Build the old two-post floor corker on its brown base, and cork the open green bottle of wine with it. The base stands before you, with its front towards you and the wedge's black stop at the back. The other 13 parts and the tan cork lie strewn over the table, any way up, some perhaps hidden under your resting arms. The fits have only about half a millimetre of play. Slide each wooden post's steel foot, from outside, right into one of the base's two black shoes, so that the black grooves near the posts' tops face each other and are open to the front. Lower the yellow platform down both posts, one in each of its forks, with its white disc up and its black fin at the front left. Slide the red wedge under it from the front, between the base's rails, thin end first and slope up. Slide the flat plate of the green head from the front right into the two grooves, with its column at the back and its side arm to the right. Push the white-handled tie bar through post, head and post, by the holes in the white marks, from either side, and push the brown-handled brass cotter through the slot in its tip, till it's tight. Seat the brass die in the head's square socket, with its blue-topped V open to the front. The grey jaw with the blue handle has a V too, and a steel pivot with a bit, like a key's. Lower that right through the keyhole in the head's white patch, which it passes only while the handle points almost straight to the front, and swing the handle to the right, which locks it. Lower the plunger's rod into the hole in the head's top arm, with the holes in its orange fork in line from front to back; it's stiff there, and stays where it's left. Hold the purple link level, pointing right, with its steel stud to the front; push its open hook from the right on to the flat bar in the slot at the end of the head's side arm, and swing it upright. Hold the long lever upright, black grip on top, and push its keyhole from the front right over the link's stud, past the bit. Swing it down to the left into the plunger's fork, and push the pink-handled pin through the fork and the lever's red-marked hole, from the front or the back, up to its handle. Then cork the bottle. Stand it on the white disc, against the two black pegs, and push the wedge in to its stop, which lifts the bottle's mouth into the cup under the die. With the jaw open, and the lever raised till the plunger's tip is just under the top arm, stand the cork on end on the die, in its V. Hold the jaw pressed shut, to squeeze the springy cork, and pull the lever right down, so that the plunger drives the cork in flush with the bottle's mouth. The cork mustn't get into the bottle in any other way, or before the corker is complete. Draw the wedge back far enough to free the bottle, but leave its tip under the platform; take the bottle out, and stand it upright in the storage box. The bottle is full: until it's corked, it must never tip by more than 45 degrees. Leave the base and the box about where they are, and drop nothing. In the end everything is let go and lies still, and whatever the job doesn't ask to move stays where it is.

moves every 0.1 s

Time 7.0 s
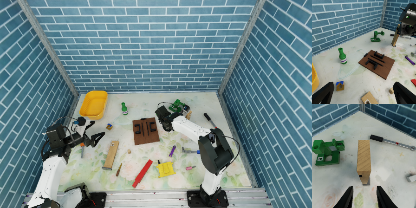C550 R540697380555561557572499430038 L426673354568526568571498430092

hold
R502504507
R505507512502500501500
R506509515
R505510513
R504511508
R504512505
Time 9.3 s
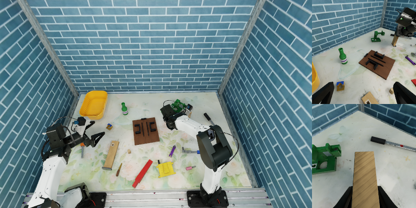C550 R546702386556561556571500429038 L426673354568526568571499430092

hold
R501500499500500500463
R501500499500500500463
R501499500500500500484
R500500500500500500485
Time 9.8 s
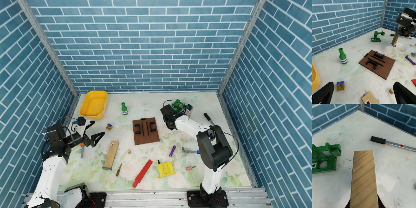C550 R546702386556561556571500429016 L426673354568526568571499430092

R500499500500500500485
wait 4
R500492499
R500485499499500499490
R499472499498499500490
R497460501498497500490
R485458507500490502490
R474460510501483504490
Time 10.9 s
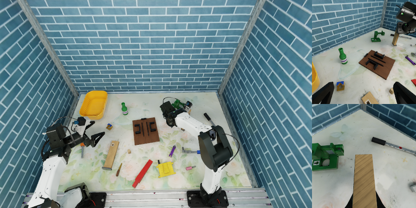C550 R544697386553564555574496433016 L426673354568526568571499430092

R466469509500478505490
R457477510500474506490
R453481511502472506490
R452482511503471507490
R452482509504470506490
